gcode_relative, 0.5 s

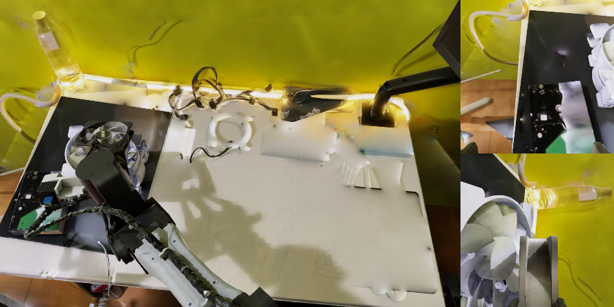R 304 386 154, 53 77 -34, 35 17 92, 25. L 146 534 174, 74 26 -62, 34 -94 1, 79. Camera 71 11 754, 48 21 -85, 41 -91 0

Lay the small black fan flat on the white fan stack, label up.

T1 G91 G1 X-7.9 Y8.2 Z-7.0 A-0.1 B-0.1 C4.0 S0.0
T2 G91 G1 X-0.3 Y0.5 Z0.8 A0.1 B0.0 C0.0 S80.2
